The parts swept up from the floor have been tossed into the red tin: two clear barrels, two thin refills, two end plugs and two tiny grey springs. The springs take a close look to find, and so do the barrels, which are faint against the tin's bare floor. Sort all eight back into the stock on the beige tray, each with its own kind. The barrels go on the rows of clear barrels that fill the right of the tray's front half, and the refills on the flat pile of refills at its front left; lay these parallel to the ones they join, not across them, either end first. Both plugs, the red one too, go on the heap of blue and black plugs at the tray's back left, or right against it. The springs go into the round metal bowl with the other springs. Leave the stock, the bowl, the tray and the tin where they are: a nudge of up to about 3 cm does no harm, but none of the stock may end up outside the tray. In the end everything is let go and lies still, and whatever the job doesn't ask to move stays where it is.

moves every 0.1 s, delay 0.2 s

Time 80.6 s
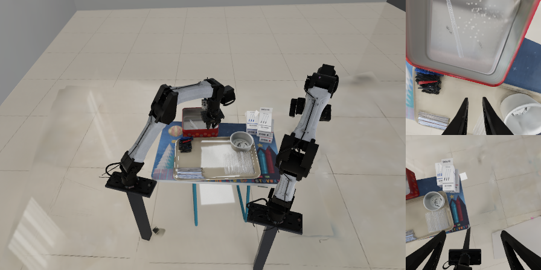C543 R599664452514588546597497475095 L507718499493599512594503534025

L479487530502497493500
L479493530502498493500
L480497528502498493500
L486503522502498493500
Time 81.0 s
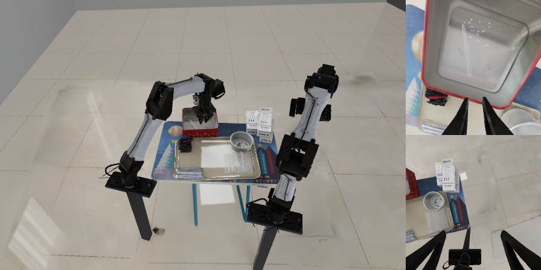C543 R599664452514588546597497475095 L498719510494599511592501540025

L493507516503498493500
L499508511503499493500
L503505510504500493500
L506499510504500493500
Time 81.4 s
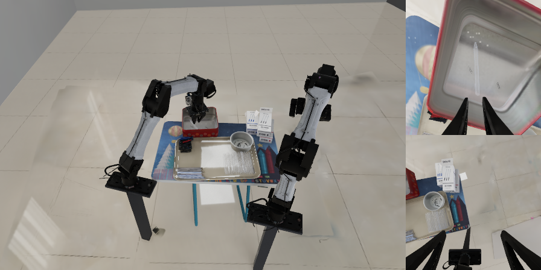C543 R599664452514588546597497475095 L490726516494599509589501545025

L506498509504500494500
L505498506502500495500
L504500503501500496500
L504501502500500497500
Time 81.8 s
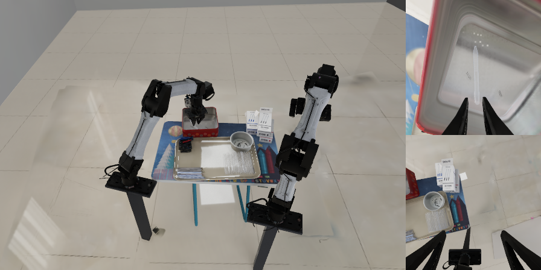C543 R599664452514588546597497475095 L490729518496599511589499546025

L503504501
L503506501
L503508500
L503506500
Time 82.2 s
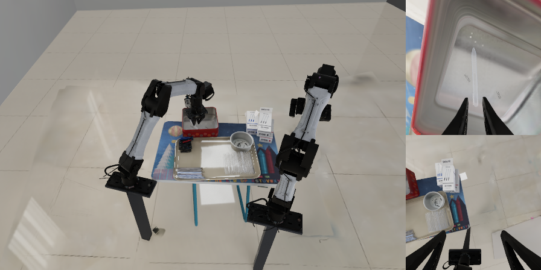C543 R599664452514588546597497475095 L490730519497599512589497546025

L503505499
L502503499
L502502499
L502501499
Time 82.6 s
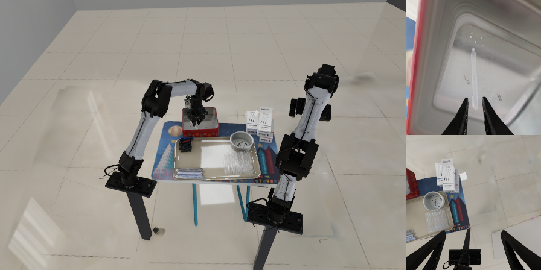C543 R599664452514588546597497475095 L490732519497599512589497546025

L503500499
L502500500
hold
hold
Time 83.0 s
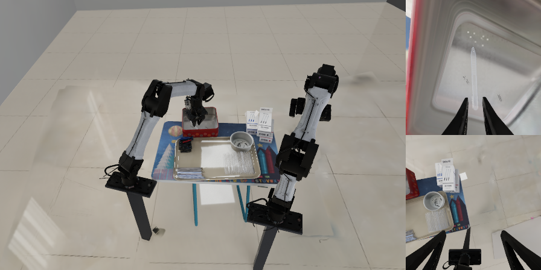C543 R599664452514588546597497475095 L490732519498599511589496546025

hold
hold
hold
L499501500497499505500
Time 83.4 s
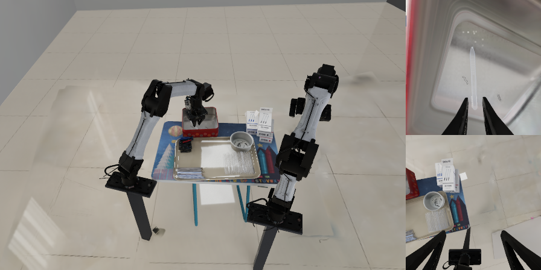C543 R599664452514588546597497475095 L490732519499599511589496546025

L499502501495498508500
L498502502494497511500
L495501499493496514500
L492499496494496512500
L491499494496497510500
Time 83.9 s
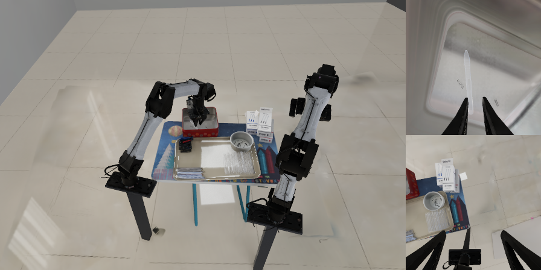C543 R599664452514588546597497475095 L492734522495600507588501547025

L490503491496498508500
L493505494498499507500
L496508497499499506500
L497508499499499505500
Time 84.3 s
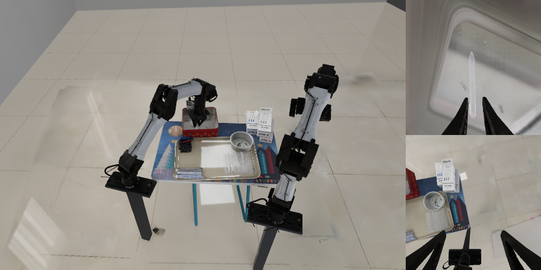C543 R599664452514588546597497475095 L490736521488599502587510548025

L498505499500499504500
L499506499500499504500
L499506498500500504500
L499506498500500504500
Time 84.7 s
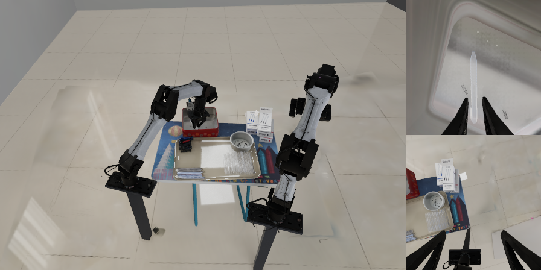C543 R599664452514588546597497475095 L490737521486599500587512548025

L499507498500500504500
L500507497500500504500
L500507497500500504475
L499507497500500504475
L499506497499500504490
L498506497499499504492
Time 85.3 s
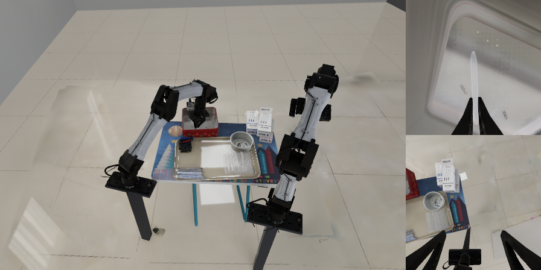C543 R599664452514588546597497475095 L490738521486599501587512548010

L498506497499499503492
L498506497499499503492
L498500497499500501492
L498495497500500500492
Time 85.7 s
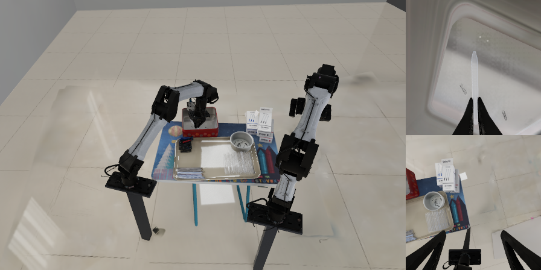C543 R599664452514588546597497475095 L490738521485599501587513548009

L498482497502500499492
L498470497504500497492
L498458497506500495492
L499445499508500493492
L502438503511500491492
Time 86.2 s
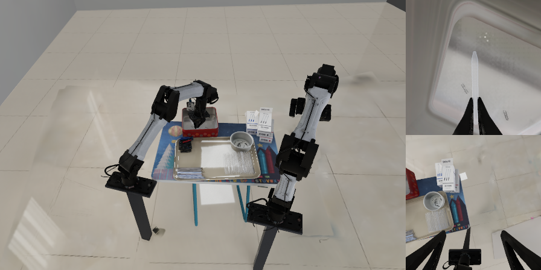C543 R599664452514588546597497475095 L490737520484599500586514549009

L504435505512500490492
L503445504510500492492
L502458503508500494492
L501468502506500495492
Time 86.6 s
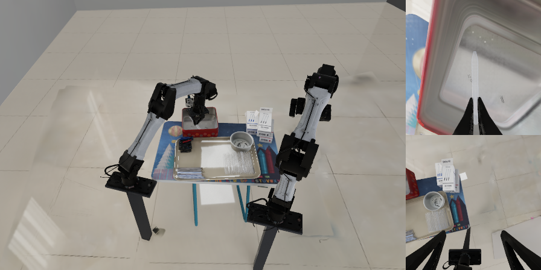C543 R599664452514588546597497475095 L489729519487599505587509549009

L501470502505501496492
L501470502505501496492
L501470502505501496492
L502471503506501495492
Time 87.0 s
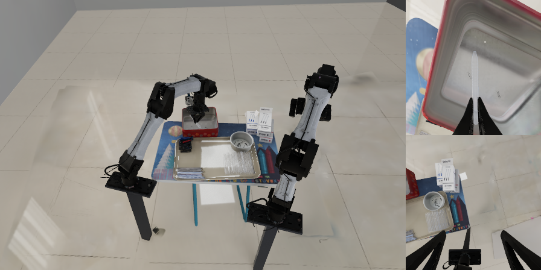C543 R599664452514588546597497475095 L490727519488599506587508549009

L502473504506501495492
L501481503504500497492
L501494502
L500505501
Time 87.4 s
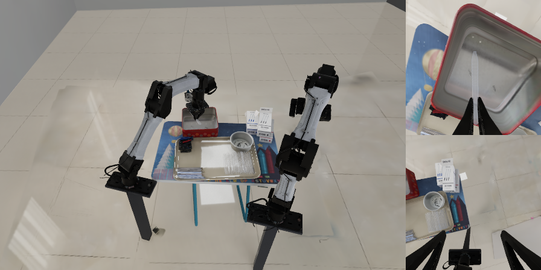C543 R599664452514588546597497475095 L490720520491599510587502550009

L500508501
L500507501
L500507501
L500507501
L500507501
L500506500
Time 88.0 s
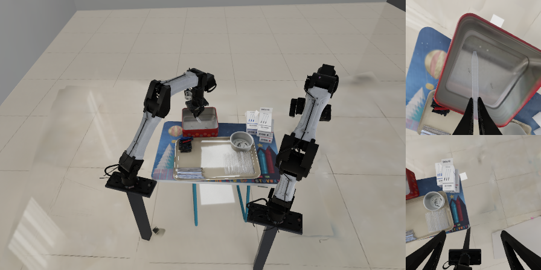C543 R599664452514588546597497475095 L490718520492599512587501550009

L500504500
hold
hold
hold
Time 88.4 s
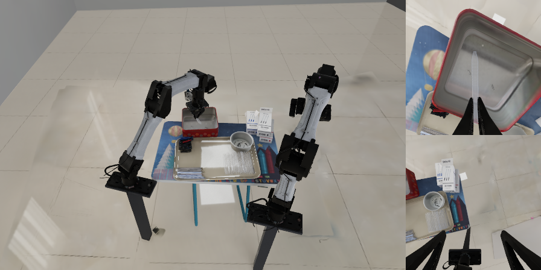C543 R599664452514588546597497475095 L490720520491599510587502550009

L500487500500502499492
L500474500
L505458492501505498492
L509450482502507497492
L513465468499508499492
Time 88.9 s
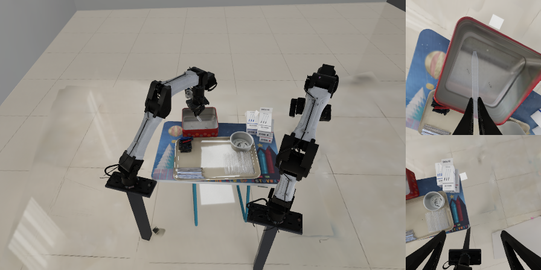C543 R599664452514588546597497475095 L491715521493599513587500549009

L519477458498508500492
L524480455498507499492
L516480467500504497492
L514481469500503497492
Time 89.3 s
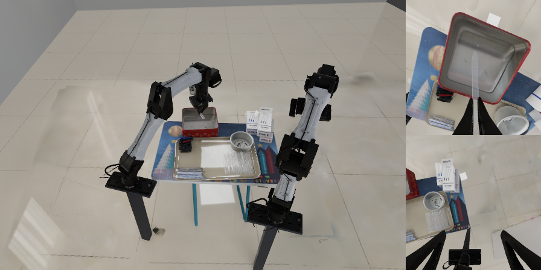C543 R599664452514588546597497475095 L497708514494599513591501541009

L516483467500502497492
L521485463499502496492
L516487468499502497492
L517487466499502496492
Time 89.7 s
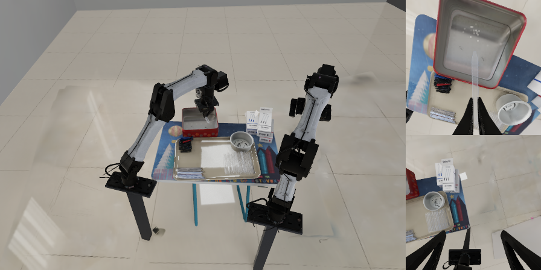C543 R599664452514588546597497475095 L503707505494599512593501536009

L517487465499502496492
L520486461499502495492
L516485470500501495492
L518485466500502495492
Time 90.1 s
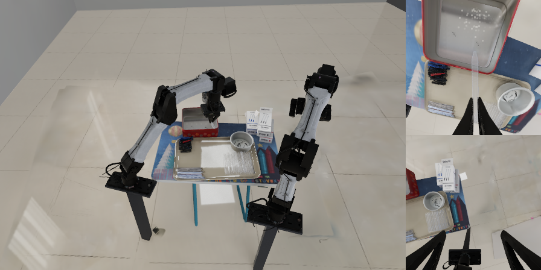C543 R599664452514588546597497475095 L510707495494599512595502531009

L519485466499502494492
L522485462499502494492
L517485470499501494492
L520485468499501493492
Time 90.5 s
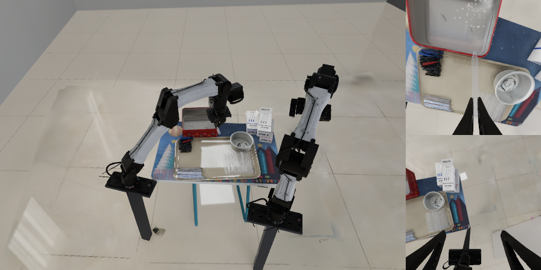C543 R599664452514588546597497475095 L516707486495599513597501526009

L521488467499502493492
L524489463499502493492
L520490471499501493492
L523491469499502492492
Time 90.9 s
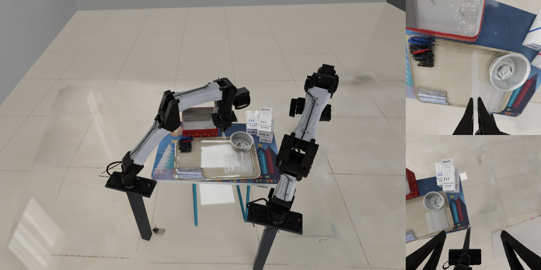C543 R599664452514588546597497475095 L522706476499599513598498522009

L524494468499502493492
L528495464499503492492
L523496473499502493492
L523505470498502494492
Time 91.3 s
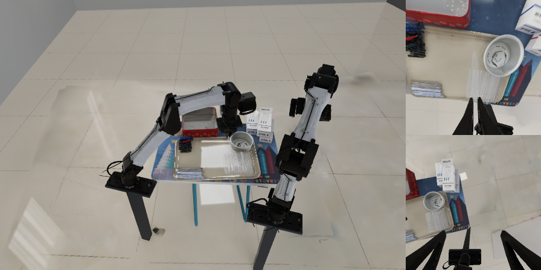C543 R599664452514588546597497475095 L528703466503599514598494517009

L524512471497502494492
L528515468497503494492
L523529473496503498492
L518542478496504503492
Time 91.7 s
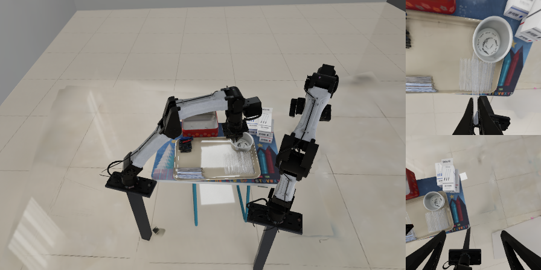C543 R599664452514588546597497475095 L535703457510598515598488513009

L512548487496504506492
L507538492496503505492
L504533495496502505492
L502527495496502504492
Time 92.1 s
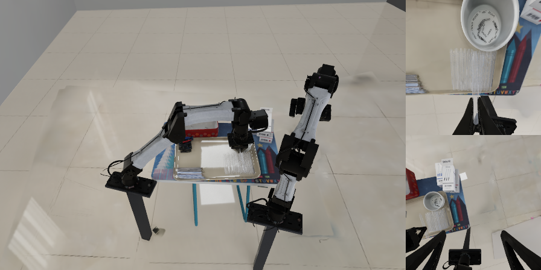C543 R599664452514588546597497475095 L540714451507599513599492508009

L502526496496502504492
L502525496496503503492
L503521496496502503492
L503514496497502501492
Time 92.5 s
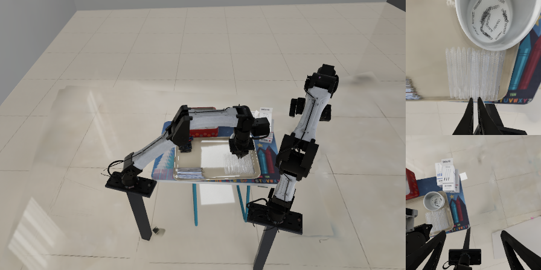C543 R599664452514588546597497475095 L540722451502599512600497507009

L502513496497501501492
L501511497497501501492
L501512497497501501492
L500515496497500501492
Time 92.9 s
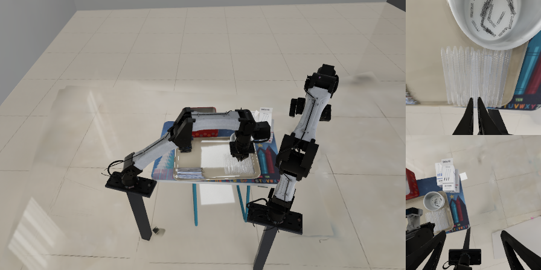C543 R599664452514588546597497475095 L541725451500599511600499506009

L501516496497500501492
L500514496497500501492
L500510496497500501492
L499509496497500501492
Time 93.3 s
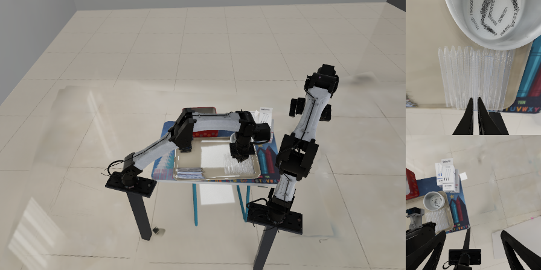C543 R599664452514588546597497475095 L541728451499599511600500505009

L499509496497500501492
L499508496497500501492
L499508496497500501492
L499507497497500501492
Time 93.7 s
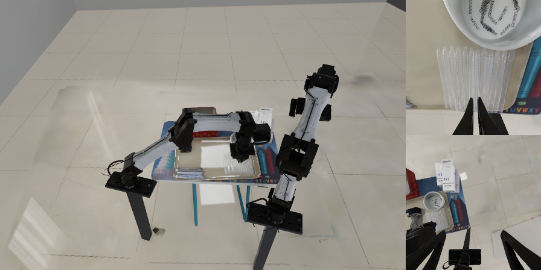C543 R599664452514588546597497475095 L541728451499599511600500505009

L499506498
L499503499
hold
hold
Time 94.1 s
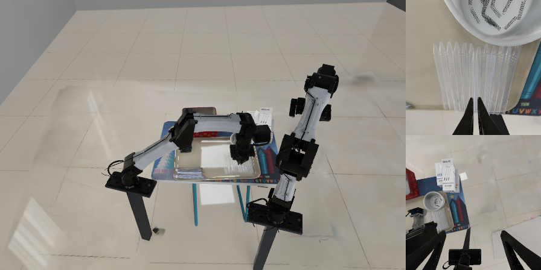C543 R599664452514588546597497475095 L541730450498600509600501505009

L500498502
L500498502
L500498501
L500498501
L500498500
